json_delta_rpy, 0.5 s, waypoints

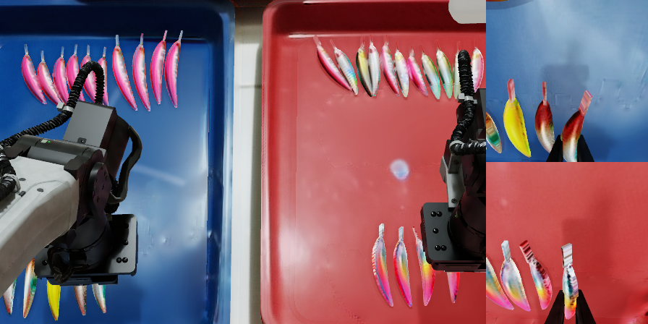R 314 -242 29, -1 0 -100, -1 -100 0, 11. L 303 161 26, -2 1 -100, 3 -100 -1, 13. Camera 10 3 859, 46 -1 -89, -1 -100 0

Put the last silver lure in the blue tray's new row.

{"right": {"position": {"x": -1.9, "y": 2.0, "z": 26.3}, "rotation": {"roll": -0.2, "pitch": -1.2, "yaw": 0.0}, "grip": 0.29}, "left": {"position": {"x": 18.8, "y": 3.8, "z": 44.0}, "rotation": {"roll": 0.3, "pitch": 0.3, "yaw": 15.0}, "grip": 0.27}}
